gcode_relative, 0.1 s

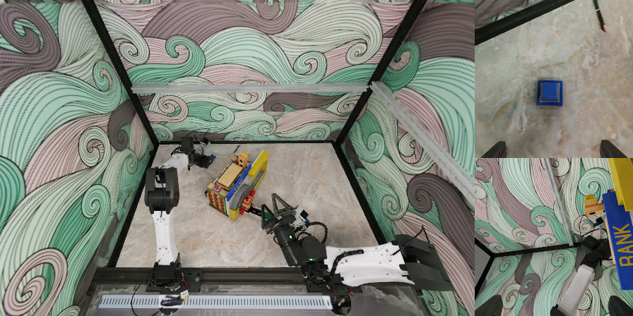R 188 -50 282, 92 35 15, 5 28 -96, 85. L 570 240 62, 58 -36 -73, -51 -86 2, 74. Camera -116 52 876, 65 1 -76, 0 -100 -1

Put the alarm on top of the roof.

T1 G91 G1 X0.0 Y0.0 Z0.0 A0.0 B0.0 C0.0 S85.4
T2 G91 G1 X1.4 Y-0.5 Z-2.4 A-0.2 B0.0 C-0.1 S75.0
